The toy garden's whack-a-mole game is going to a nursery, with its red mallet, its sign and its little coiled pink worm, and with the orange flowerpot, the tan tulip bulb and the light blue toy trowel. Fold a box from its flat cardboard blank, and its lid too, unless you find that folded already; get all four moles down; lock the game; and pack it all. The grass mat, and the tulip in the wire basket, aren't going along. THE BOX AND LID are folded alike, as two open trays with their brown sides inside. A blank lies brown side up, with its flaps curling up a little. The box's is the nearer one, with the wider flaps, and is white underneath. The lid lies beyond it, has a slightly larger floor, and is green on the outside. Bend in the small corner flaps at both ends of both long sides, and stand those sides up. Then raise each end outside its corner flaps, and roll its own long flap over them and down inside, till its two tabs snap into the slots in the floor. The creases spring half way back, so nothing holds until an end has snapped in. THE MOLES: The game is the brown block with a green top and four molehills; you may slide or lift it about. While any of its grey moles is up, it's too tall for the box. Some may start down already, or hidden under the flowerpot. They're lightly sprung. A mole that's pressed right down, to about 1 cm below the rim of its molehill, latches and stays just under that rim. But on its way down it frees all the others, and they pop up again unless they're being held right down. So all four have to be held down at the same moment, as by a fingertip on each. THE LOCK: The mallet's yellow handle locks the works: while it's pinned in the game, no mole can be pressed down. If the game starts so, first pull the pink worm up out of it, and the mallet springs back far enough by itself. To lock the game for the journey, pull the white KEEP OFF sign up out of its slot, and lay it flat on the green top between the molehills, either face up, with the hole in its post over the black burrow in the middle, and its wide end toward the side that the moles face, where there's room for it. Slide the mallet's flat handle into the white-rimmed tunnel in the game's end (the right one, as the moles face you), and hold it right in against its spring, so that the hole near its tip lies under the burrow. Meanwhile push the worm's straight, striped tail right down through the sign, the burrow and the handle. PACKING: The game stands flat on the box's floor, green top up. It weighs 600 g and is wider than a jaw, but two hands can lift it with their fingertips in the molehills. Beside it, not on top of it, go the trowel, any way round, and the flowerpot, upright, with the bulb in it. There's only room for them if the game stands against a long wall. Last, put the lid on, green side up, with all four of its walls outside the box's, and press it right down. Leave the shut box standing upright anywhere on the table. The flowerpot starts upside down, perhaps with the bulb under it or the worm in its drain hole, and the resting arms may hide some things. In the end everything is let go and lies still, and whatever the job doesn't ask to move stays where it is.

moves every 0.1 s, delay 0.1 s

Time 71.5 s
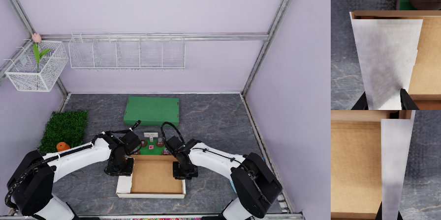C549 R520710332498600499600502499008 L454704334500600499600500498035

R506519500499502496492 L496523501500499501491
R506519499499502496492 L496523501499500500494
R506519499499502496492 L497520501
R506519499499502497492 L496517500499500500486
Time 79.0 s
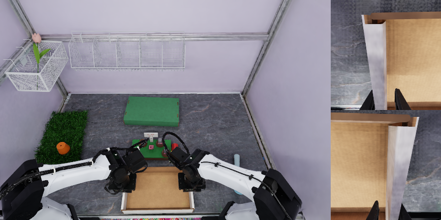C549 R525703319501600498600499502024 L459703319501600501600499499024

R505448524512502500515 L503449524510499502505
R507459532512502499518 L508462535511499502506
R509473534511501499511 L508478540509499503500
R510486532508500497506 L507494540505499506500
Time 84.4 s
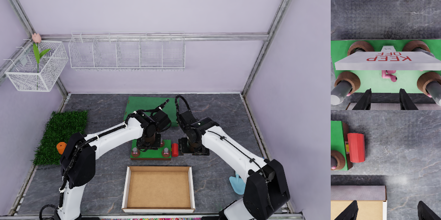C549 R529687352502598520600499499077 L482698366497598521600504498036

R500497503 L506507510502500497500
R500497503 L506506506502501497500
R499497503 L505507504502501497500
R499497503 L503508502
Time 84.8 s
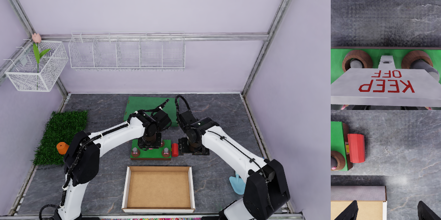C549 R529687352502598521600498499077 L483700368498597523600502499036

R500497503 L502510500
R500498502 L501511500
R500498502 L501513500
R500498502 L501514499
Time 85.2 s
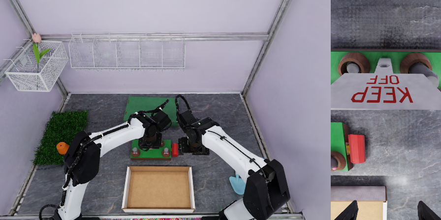C549 R529687353502598521600499499077 L483701368499597523600502499036

R500498502 L501511499
R500498502 L501508500
R500498502 L501506499
R500498502 L500506499
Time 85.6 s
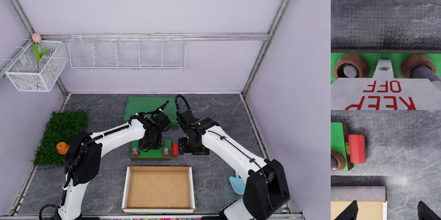C549 R529687353502598521600499499077 L483703369499597523600501499036

R499498501 L500506499
L500506499
L500506499
L500506499
L500506499
L500506499
L500506499
L500506498
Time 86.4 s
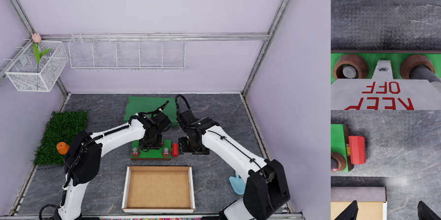C549 R529686353502598522600499499077 L483703369499597524600501499036

L500505498
L500505498
L500504499
L500504499
L500504498
L500504499
L500504498
L500504498
L500504499
L500504498
L500504498
L500504498
L500504498
L500504499
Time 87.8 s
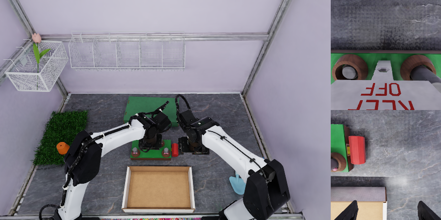C549 R529686353502598522600499499077 L483703369499597524600501499036

L500503499
L501502499500501500492
L501502499500501500492
L500502499499501500487
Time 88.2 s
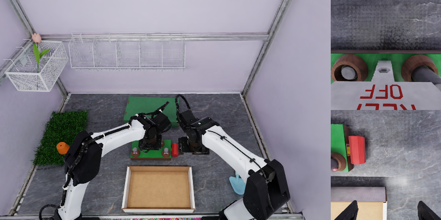C549 R529686353502598522600499499077 L483704368499597523600501499029

L500501499499501500491
L501501499500501500495
hold
hold
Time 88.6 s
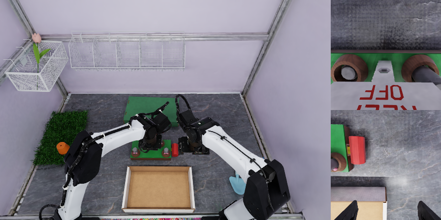C549 R529686353502598522600499499077 L483704368499597523600501499023

hold
L501501499499501500490
hold
hold
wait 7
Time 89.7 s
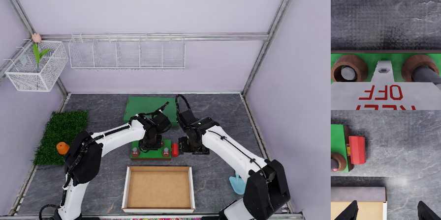C549 R529686353502598522600499499077 L483704368499597523600502498023

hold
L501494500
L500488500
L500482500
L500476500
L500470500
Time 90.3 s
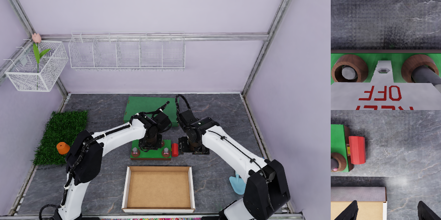C549 R529686353502598522600499499077 L483702369498598521600502498023

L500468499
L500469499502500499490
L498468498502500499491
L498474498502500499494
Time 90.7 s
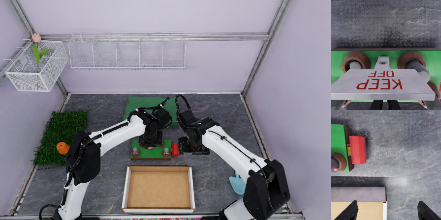C549 R529686353502598522600499499077 L484696369499598521600502498000

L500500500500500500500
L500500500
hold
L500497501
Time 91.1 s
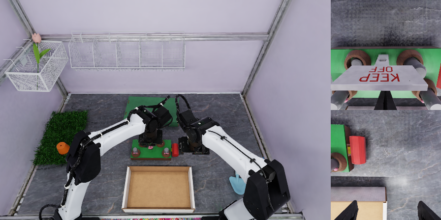C549 R529686353502598522600499499077 L484696368498598519600502497000

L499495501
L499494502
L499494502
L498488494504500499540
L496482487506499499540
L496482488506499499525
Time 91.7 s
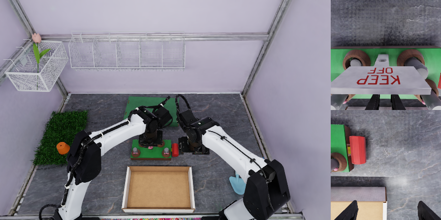C549 R529686353502598522600499499077 L483698367497598518600504497039

L498475495507499497500
L501473502509499496500
L499477504508498497500
L499479503507498498500
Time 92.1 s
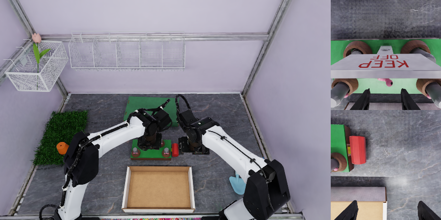C549 R529686353502598522600499499077 L483697365498598519600503497040

L499480503507498498500
L499480503507498498500
L499480503507498498500
L499480503507499498500
L499480502506499498500
L499482502506499498500
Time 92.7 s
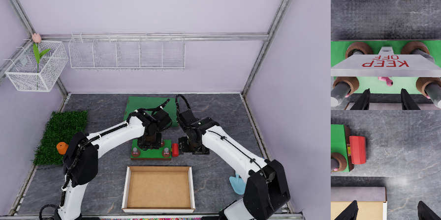C549 R529686353502598522600499499077 L483696365498598520600503497040

L499485501505499498500
L499487501504499498500
L499487501504499498500
L500486501504499498500
L500486501504499498500
L499486501504499498500
L499486501504499498500
L500486501504499498500
L500486501504499498500
L500487501504499498500
L499487501504499498500
L499486501504499498500
L500486501504499498500
L500486501504499498500
L500486501504499498500
L499486501504499498500
L500486501504500498500
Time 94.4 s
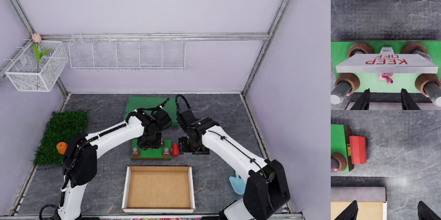C549 R529686353502598522600499499077 L483695365498598521600503498040

L500488501504500499500
L499491501503500499500
L499493501503500499500
L499493501
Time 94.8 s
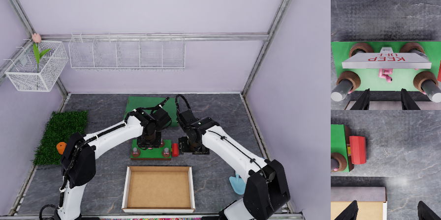C549 R529686353502598522600499499077 L483694366499598522600502498040

L499498504502502499500
L500502507501505499500
L500506510500508499500
L501510510499509500500
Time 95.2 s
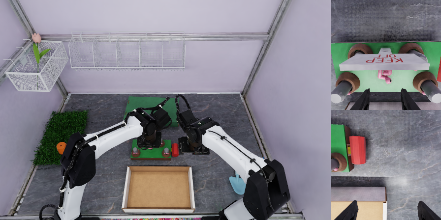C549 R529686353502598522600499499077 L483694366500597523600501495040

L500511509498507500500
L500514507498505500500
L501516504498504500500
L502516503
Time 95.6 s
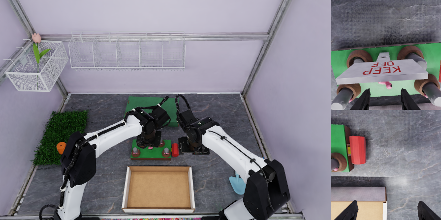C549 R529686353502598522600499499077 L483695368502597522599501490040

L500519502
L499520502
L499521502
L499518502
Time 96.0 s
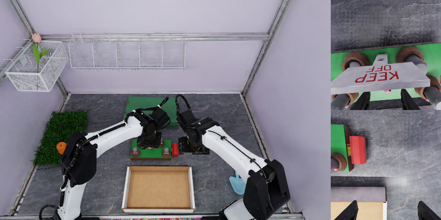C549 R529686353502598522600499499077 L483698368502597522599501488040

L499514502
L499512502
L499511502
L498511502
